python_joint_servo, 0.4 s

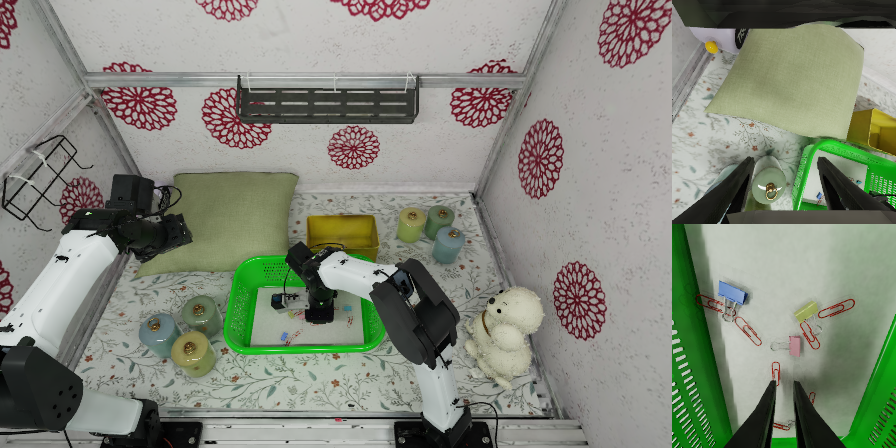R joints 43 114 79 -49 -5 -49, 275 -33 36, 3 11 -99, 100 3 4, 19. L joints -2 84 80 -55 0 -26, 362 292 234, 55 -2 -84, 33 -91 24, 70. Camera -143 -77 861, 67 0 -75, 0 -100 1
right.servo_j([0.751, 1.996, 1.377, -0.858, -0.080, -0.853])
right.gripper.move(0.019)
left.servo_j([-0.039, 1.459, 1.398, -0.957, -0.004, -0.452])
left.gripper.move(0.070)

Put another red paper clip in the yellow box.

right.servo_j([0.752, 1.982, 1.365, -0.862, -0.105, -0.845])
